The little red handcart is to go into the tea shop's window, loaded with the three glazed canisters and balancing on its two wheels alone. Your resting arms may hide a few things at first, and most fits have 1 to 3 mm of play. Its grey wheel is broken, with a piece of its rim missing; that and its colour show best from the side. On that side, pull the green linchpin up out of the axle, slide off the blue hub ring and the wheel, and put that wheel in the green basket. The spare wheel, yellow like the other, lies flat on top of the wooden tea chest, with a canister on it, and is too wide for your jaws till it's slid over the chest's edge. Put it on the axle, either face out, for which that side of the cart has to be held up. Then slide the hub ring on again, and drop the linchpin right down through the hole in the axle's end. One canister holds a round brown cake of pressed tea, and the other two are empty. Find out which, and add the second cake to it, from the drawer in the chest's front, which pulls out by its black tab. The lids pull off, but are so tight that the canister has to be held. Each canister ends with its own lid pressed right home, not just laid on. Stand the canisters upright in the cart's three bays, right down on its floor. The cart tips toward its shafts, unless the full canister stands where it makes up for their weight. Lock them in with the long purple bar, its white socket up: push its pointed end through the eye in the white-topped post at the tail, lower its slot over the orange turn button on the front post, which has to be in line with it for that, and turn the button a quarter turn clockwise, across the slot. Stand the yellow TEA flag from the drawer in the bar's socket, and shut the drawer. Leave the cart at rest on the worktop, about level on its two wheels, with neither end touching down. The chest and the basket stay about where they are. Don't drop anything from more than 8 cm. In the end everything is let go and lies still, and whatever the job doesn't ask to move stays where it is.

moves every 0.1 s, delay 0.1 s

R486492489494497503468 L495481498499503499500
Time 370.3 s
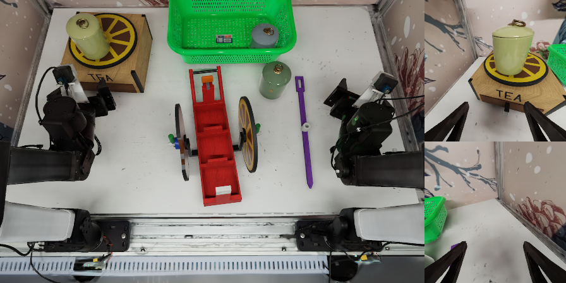C570 R593645339540521589591505459088 L414646341479526594598505520087

R473484477489493505468 L490462495499506498500
R459474466484490508483 L500449508501510497500
R455481459478490509500 L514450523502514497500
R455500455468490508500 L525482532491515497500
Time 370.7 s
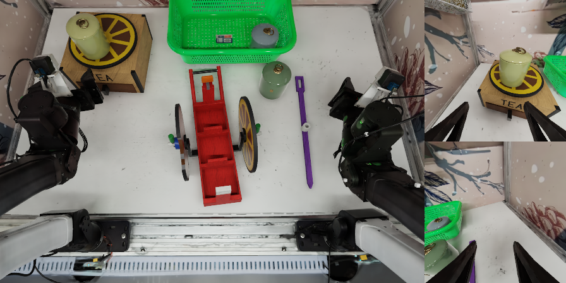C570 R584632334529521593594510468056 L411632342483521596598501518087

R456512448462490507500 L526505532483514496500
R458511443461491506500 L519511520485510497500
R461504442464492505500 L511510509490506498500
R465500442468494504500 L506508501495504499500
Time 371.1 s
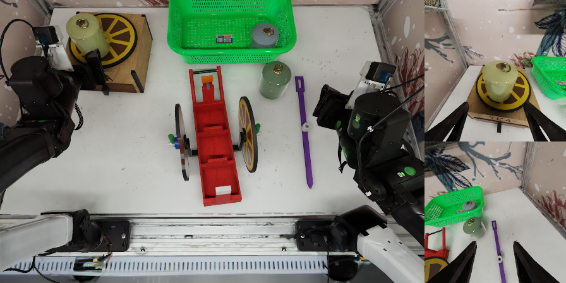C570 R565624322509546589597514483056 L417629351494531595600499506087

R468497442471495503500 L504503501498502499500
R470494442476496501500 L503498502
R471492444481497500500 L502497502
R474491446488499498500 L502497503
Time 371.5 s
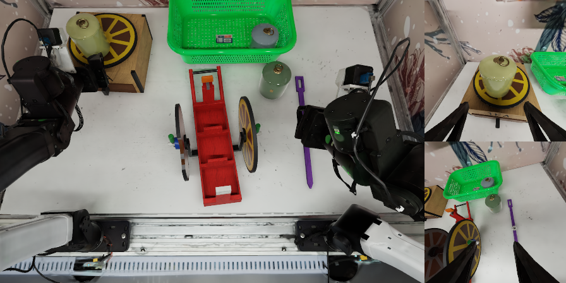C570 R548619306492566575598517495056 L418631351496535594600499504087

R476490449494501497500 L501496503
R477492453500503496500 L501495503
R476493456504504495500 L501495502
R476499460507505495500 L500496501
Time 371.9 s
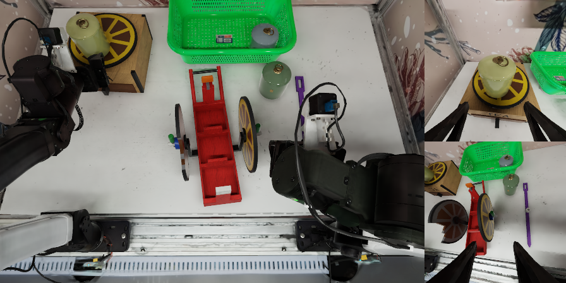C570 R532617287484574566599515506056 L418631351497535594600499504087

R474503464508505495500 L500498500
R473510468508504495500
R470512470508503495500
R469515471508501495500 L500498500
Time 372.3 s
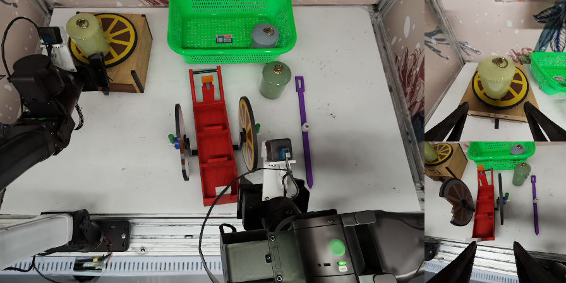C570 R519622272489574567599506510056 L418631351497534594600498504087

R468516472508500495500
R473513477507499496500
R476509481507499497500
R487501491506499498500
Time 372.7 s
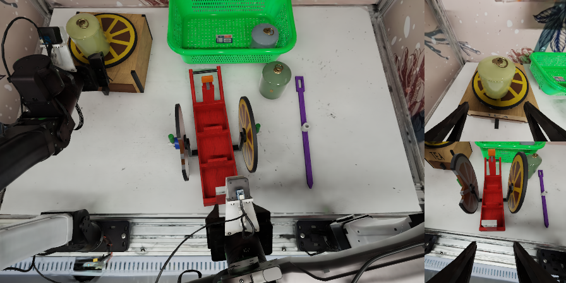C570 R508631261493573568599499512056 L418631351497534594600498504087

R495496498505499499500
R501492504505500499500
R503491505505500499500
R503491505505500499500
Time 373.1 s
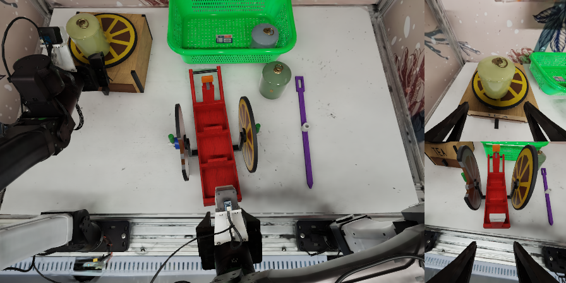C570 R505633258493572569599499512056 L418631351497534594600498504087

R503492505505499499500
R503493505505499499500
R503494503504499498500
R503496502503499499500
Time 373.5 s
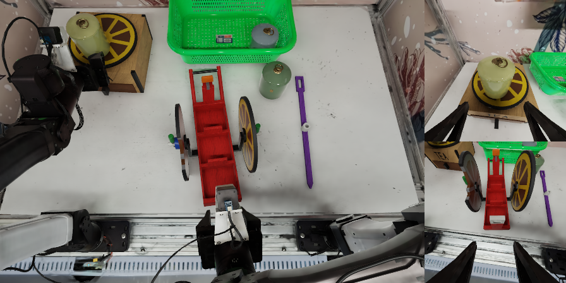C570 R505631259493570571599498512056 L418631351497534594600498504087

R502498501
hold
hold
hold
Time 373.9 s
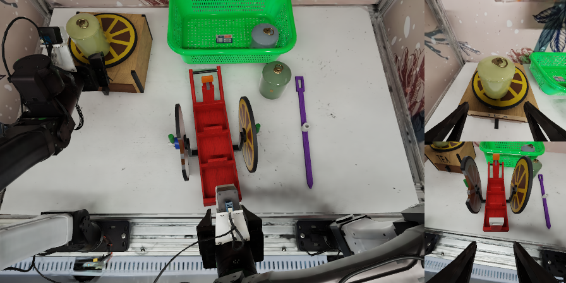C570 R505630260492569572599498513056 L418631351497534594600498504087

hold
R501513508 L499502511
R500525517 L499505521
R499525518 L499506522
R494524521 L498512524
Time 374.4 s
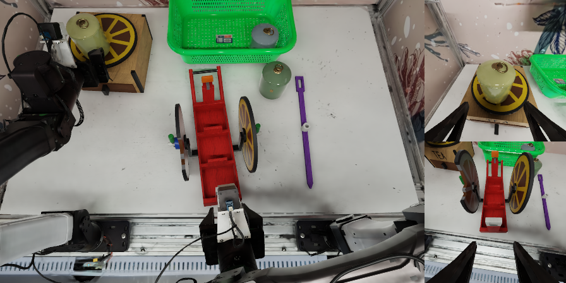C570 R507635262495568573599494512056 L418630355497533594600498503087

R490521520499499504500 L498513523
R491519518499499504500 L498511522
R490516517499499504500 L498512522
R489512514499498504500 L498511520
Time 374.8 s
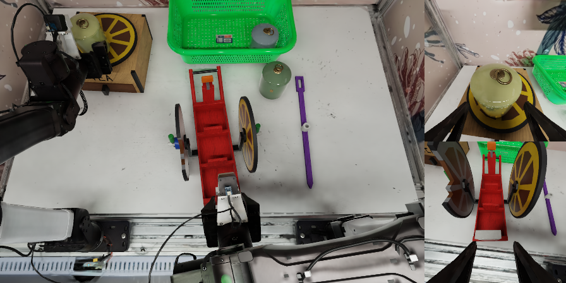C570 R507642268496569573599494511056 L418632361497533594600498503087

R490510513499498504500 L498511520
R492508511499499504500 L498512516
R493504508499499504500 L498512513
R494501505500499503500 L498512511
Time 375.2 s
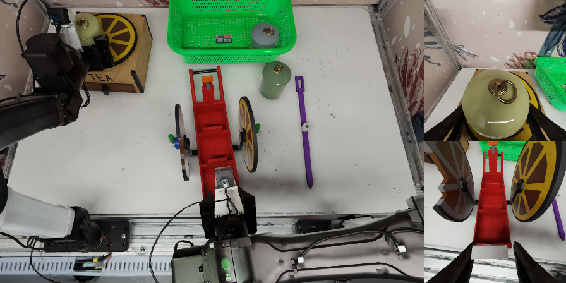C570 R506646271495569572599494512056 L418633367497532595600498503087

R495499503500499503500 L498512511
R496499503 L498512510
R497499503 L498513510
R497499503 L498513508
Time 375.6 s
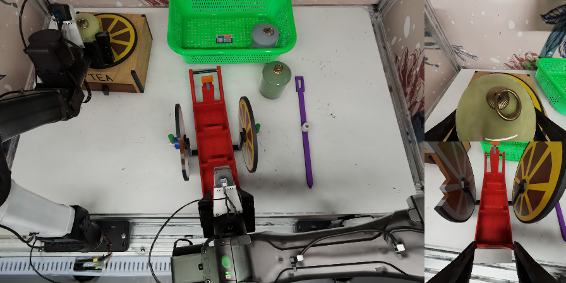C570 R505646271494569572599495513056 L418634370497532595600498503087

R498499503 L498512505
R499499502 L498512503
L498511502
L498511502
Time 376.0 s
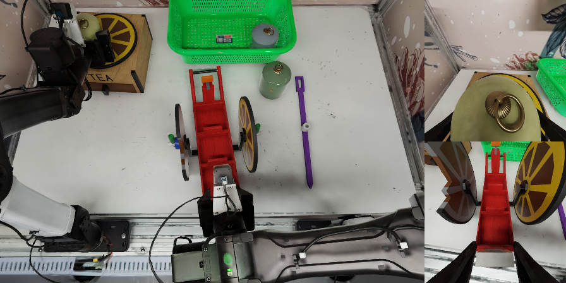C570 R504646272493569572599497513056 L418634371497532595600498503087

L498511502
L498510501
L499507500
L500503500
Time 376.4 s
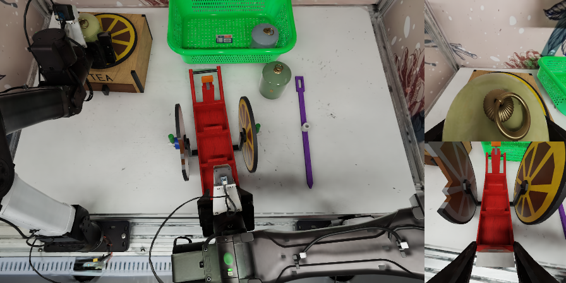C570 R504646272492569572599497513056 L418636372497534594600498503087

hold
hold
R500500500500500500460 L500501500499500500483
R500500500500500500460 L500501500500500500483
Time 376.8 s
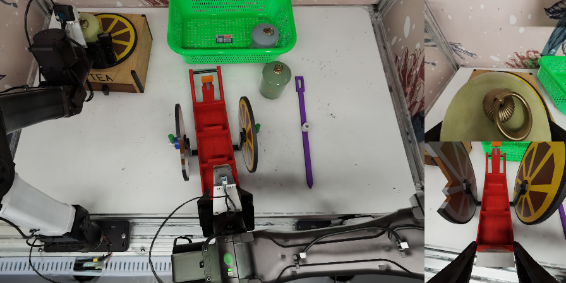C570 R504646272492569572599497513047 L418637372497534594600498503084

R500500500500500500463 L500501500500500500490
R500500500500500500470 L500501500500501500492
R500500500500500500470 L500501500500501500492
R500500500500500500470 L501501500500501500492
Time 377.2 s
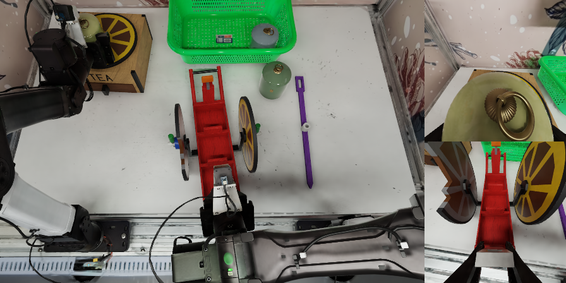C570 R504646272492569572599497513032 L418637372497534594600498504079

L508487495500505500490
L514473490500510500490
L533473476500523500490
L550474464501534500490
L560477455504542501490
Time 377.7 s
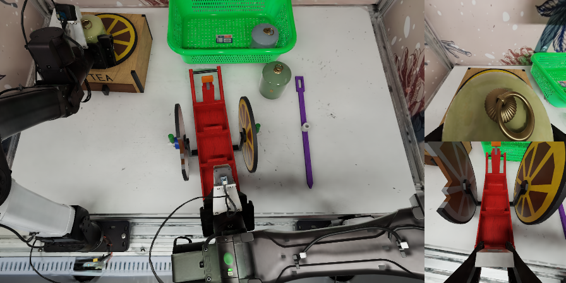C570 R504646272492569572599497513032 L422635369508538592600496493079

L564482451505546501490
R501502500501500501490 L566484450506548500490
R501503500503500501490 L567483448507549500490
R502504500504500502490 L566483447508548500490
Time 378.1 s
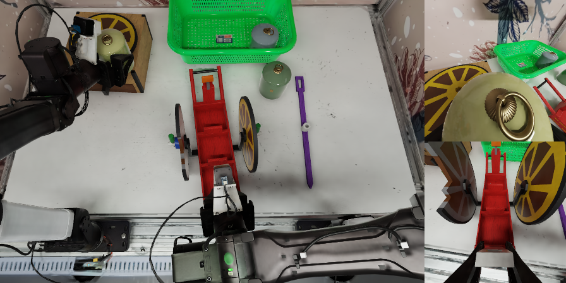C570 R505646272492568573599497513032 L439635357545539580588492454079

R501504500504501503490 L566483446509548499490
R501505499505501503490 L556495453508541499490
R500504498505501504490 L544507460508533499490
R499505498506501505490 L525521473507521499490
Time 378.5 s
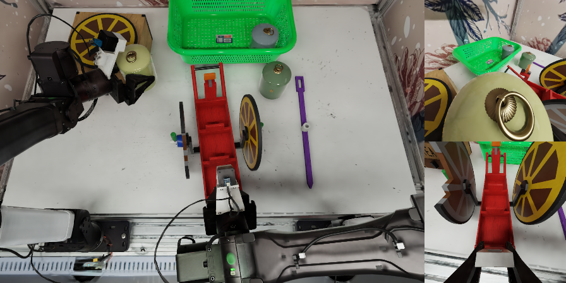C570 R506648273492566575599497513032 L456635345574536556563492423079

R499505499506501506490 L513535482505513499490
R498504500505502505490 L507538490506508499490
R497502500503502505490 L505532495509506499490
R497501499502502504490 L505524499512505498490
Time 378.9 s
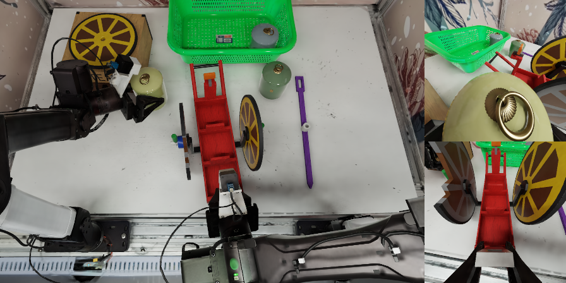C570 R507649273490563577599498514032 L460651339580539546554487417079

R497501499502502504490 L504519500513505498490
R497501499502502504490 L504512500513505498490
R497501499502502503490 L504506500513505498490
R497501499 L505502499512505498490
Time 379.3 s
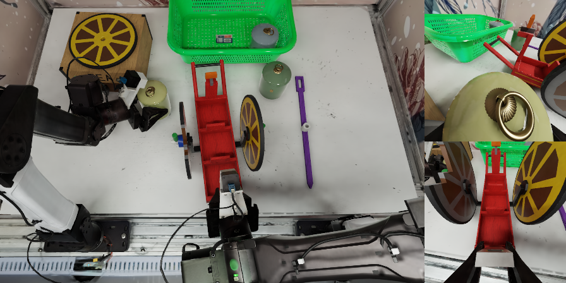C570 R507649273490562578599500513032 L460663339580539546554487416079

R497500500 L505502498511505499490
R497499500 L504500496508504499490
R498499500 L503499495505503499490
R498499500 L502499494503502500490
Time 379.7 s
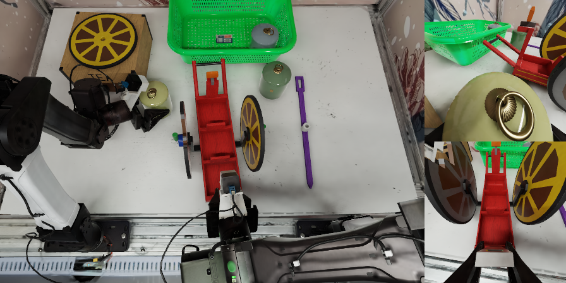C570 R506649273490560579599500512032 L461665341582534547552494415079

R498499500 L501499493
L501499493
L501499493
L501499494
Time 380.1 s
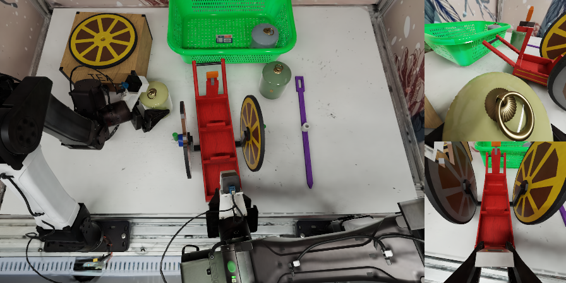C570 R506649273490560579599501512032 L461665341582533547551495414079

L501499495
L501498497
L501498497
L501498498
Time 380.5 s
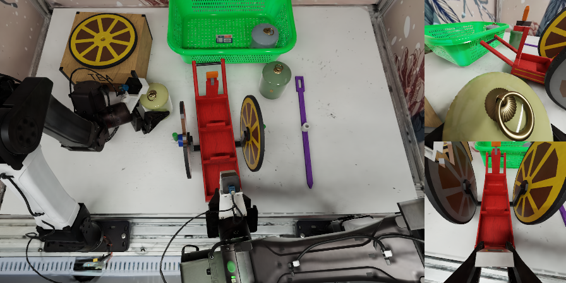C570 R506649273490560579599501512032 L461665340582533547551497414079

L501499499
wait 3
L500500500
L500502500
L500502500500500499514
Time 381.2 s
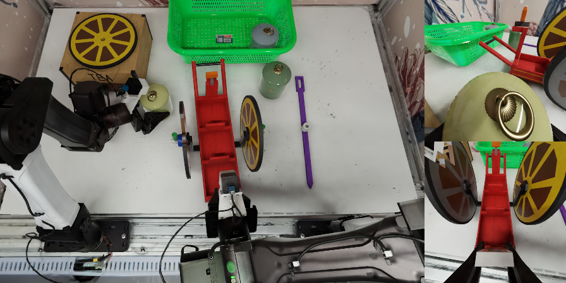C570 R506649273490560579599501512032 L461665339582533546550496414079

L500502500500500499509
L500501500500500500507
L499503501
L499504501
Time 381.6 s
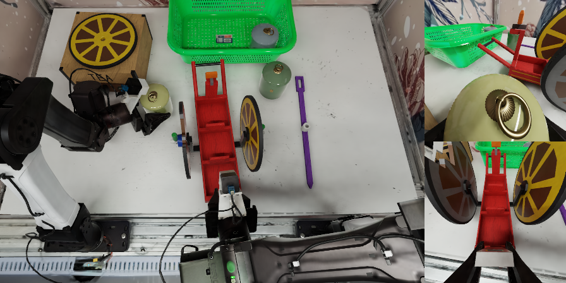C570 R506649273490561579599501512032 L462664339583532545549496413086

L498504502
L498504502
L498504502
L487496495497499503500
L475488488496499506500
L467479479495500508500
L466474472495502508500
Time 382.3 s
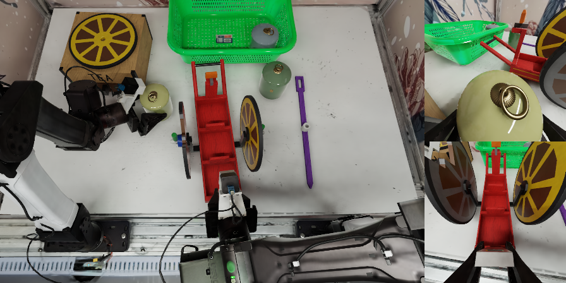C570 R506649273490561579599501512032 L457662338581535547551496414086

L487477456495509503460
L506481443494515498460
L523480434495520493468
L530478429496522490489
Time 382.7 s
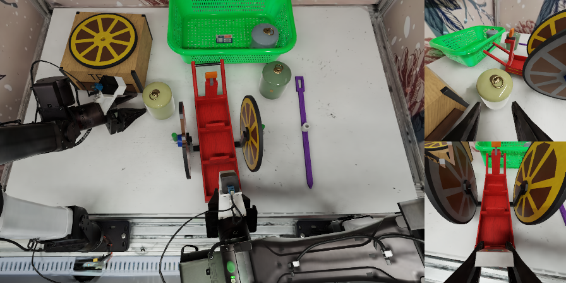C570 R506649273490561579599500512032 L451650330581538545548501412045

L532474432498522488494
L530472436500521488500
L526475445499519489500
L521479453499516490500
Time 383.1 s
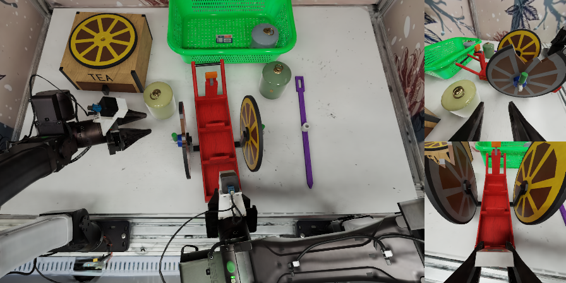C570 R506649273490561579599500512032 L459643314590531531533500405037

L514487468497511492500
L508494479496507494500
L504498488496504496500
L503499491496503497500
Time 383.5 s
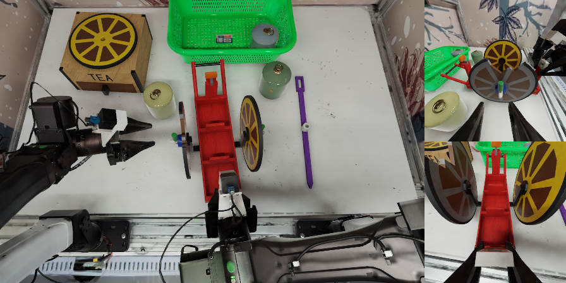C570 R506649273490561579599501512032 L463638304595525521522500402037

L503499492497503497500
L502499492497503497500
L502499494497502498500
L501499496
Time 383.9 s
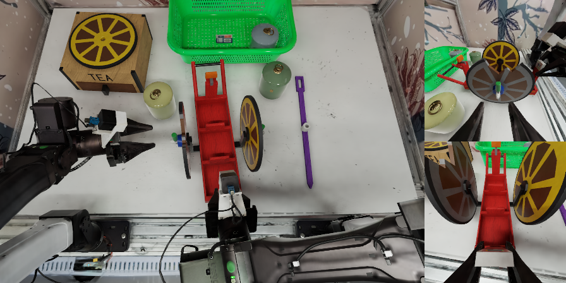C570 R506649273490561579599501512032 L464638303595524519520498402037

L501499498
hold
hold
hold
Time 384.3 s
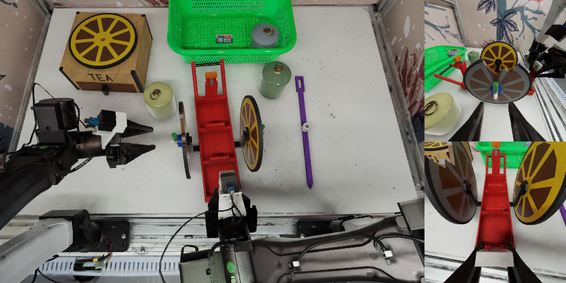C570 R506649273490561579599501512032 L464638302596523518519496402037

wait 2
L509505503502501498500
L517509505503501497500
L517509506503501497500
L515503513505498498500
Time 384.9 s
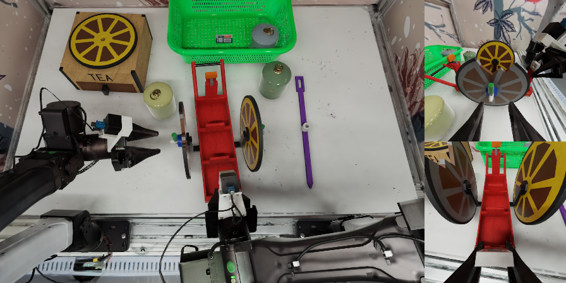C570 R506649273490561579599501512032 L468641300597521513515493401037

L513496518508496499500
L513497517508496500500
L511499516506495500500
L506499515505495500500
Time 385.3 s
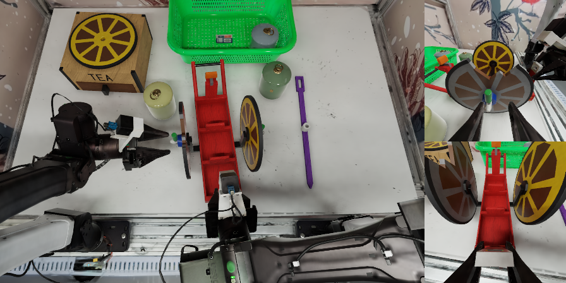C570 R506649273490561579599501512032 L473642301597519512513495401037

L505499514504495500500
L505499512504495501500
L507500511504495501500
L507502511503495501500
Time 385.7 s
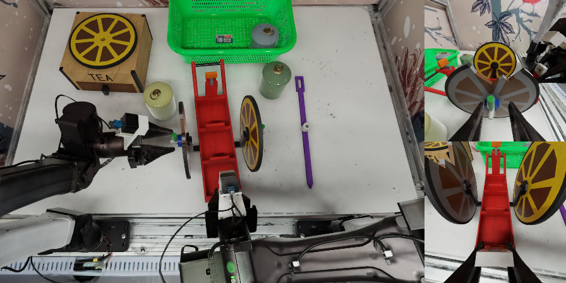C570 R506649273490561579599501512032 L475642302597519513513496401037

L505503511503495501500
L502502511503495501500
L500500510503495501500
L499500509503496501500
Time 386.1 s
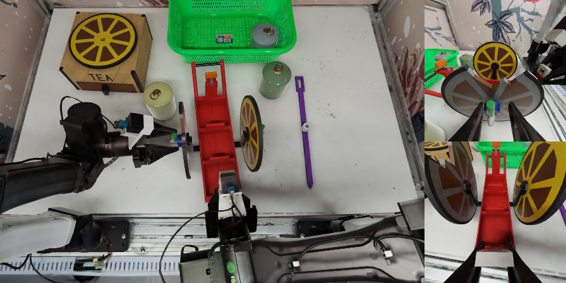C570 R506649273490561579599501512032 L477642303597519513514497401037

L499501508502496501500
L499501508502496501500
L499501507502497501500
L499501505
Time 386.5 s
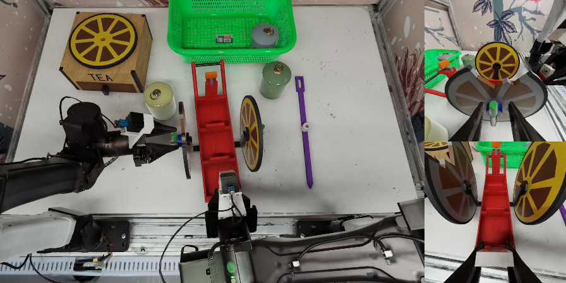C570 R506649273490561579599501512032 L477642304597519515516498401037

L500500503
L500499502
hold
hold
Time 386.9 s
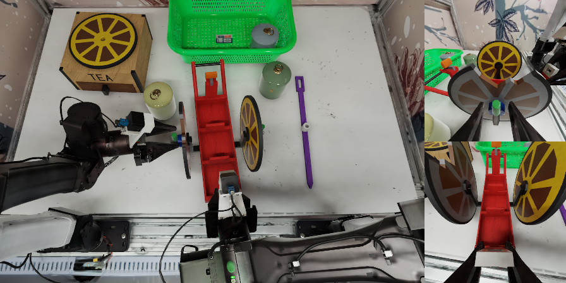C570 R506649273490561579599501512032 L477643305597520517518498402037

hold
L500499500501500499463
L500499500501500499463
L500499500500500500484
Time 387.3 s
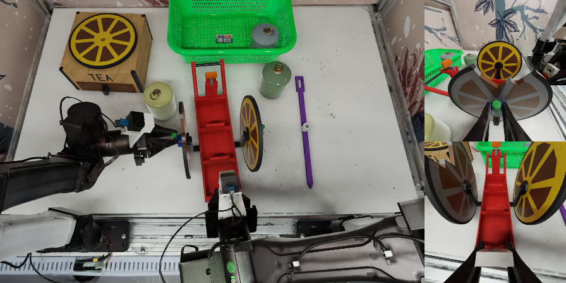C570 R506649273490561579599501512032 L477643305597519517518499402014

L500500500500500500490
L500500499499500500490
L500500499499500500490
L500489499
L500478499
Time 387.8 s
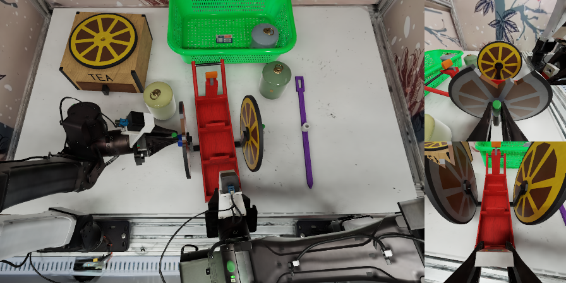C570 R506649273490561579599501512032 L477643305597519517518499402011

L499468499
L499466499
L485482497494499505490
L472497494490498510490
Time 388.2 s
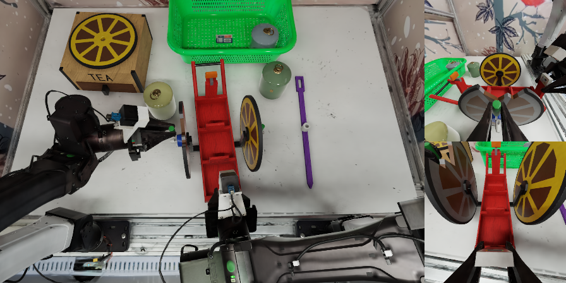C570 R506649273490561579599501512032 L477632305597518518518504402011

L466517491484494521490
L469532485479493530490
L472544480475492537490
L469551478473489542490
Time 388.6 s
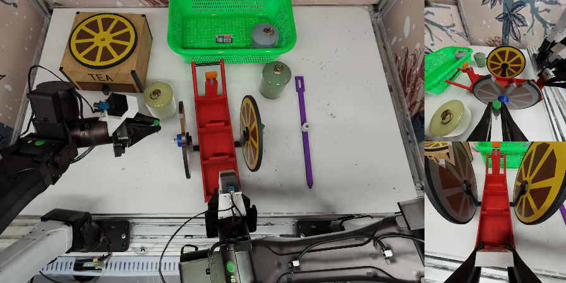C570 R506649273490561579599501512032 L468631307590536525527499404011

L466551478473488544490
L463549479474488545490
L460546483475487546490
L459544484476486546490
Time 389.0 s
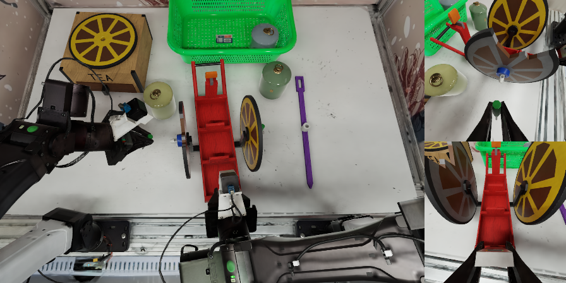C570 R506649273490561579599501512032 L460643302565573520538491408011

L457541485476484546490
L456537486478483546490
L457535488480483543490
L460533489483485540490
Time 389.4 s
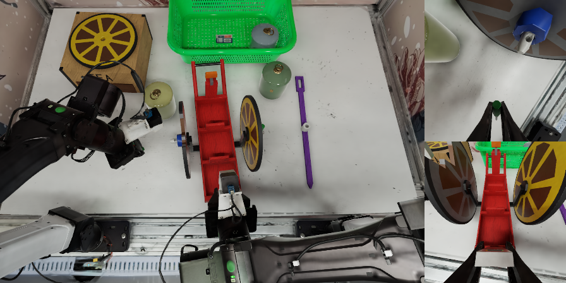C570 R506649273490561579599501512032 L451655299526597505552491415011

L469531492489488529490
L479529495494492518490
L486524497498495510490
L491524496498497506490
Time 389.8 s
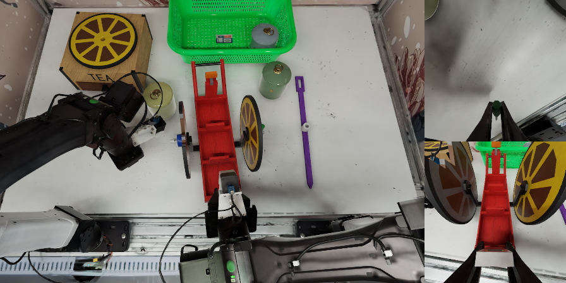C570 R506649273490561579599501512032 L444664298500600496561497421011

L493517495498498504490
L495510495498498503490
L496505495498499502490
L495504493497499503490
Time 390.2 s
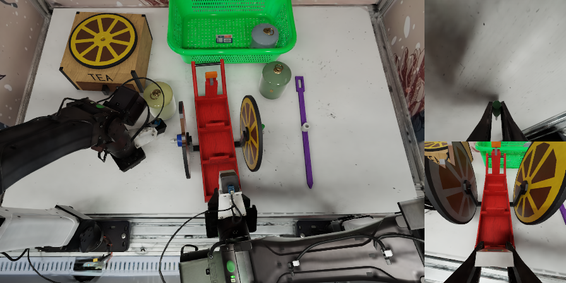C570 R506649273490561579599501512032 L444669298498600497562499422011

L494504491496499503490
L494504490496499503490
L495503491496499503490
L495502492496500502490
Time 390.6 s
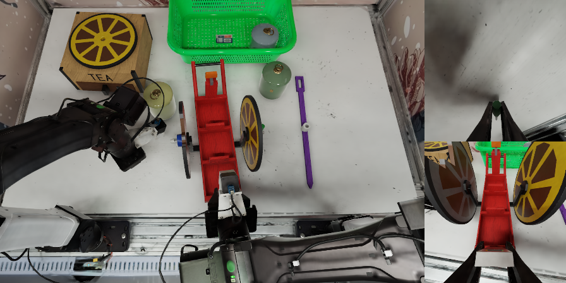C570 R506649273490561579599501512032 L443669298497600497563499422011

L497501494497500502490
L498500496
L499500498
hold
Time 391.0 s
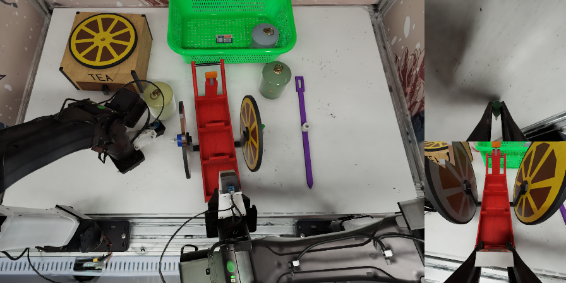C570 R506649273490561579599501512032 L442670297496600494563498422011

hold
hold
hold
L500500501500500500522
L500500501500500500522
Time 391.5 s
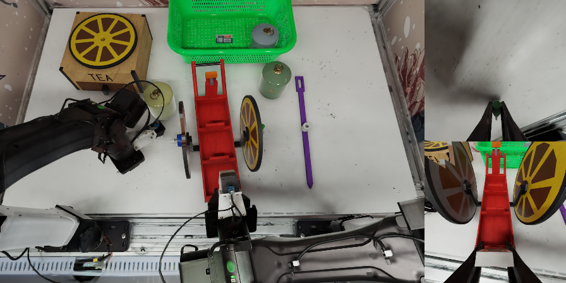C570 R506649273490561579599501512032 L442670296495600493563498422012

L500500501500500500518
hold
L504480503503502495500
L508461504505505489500
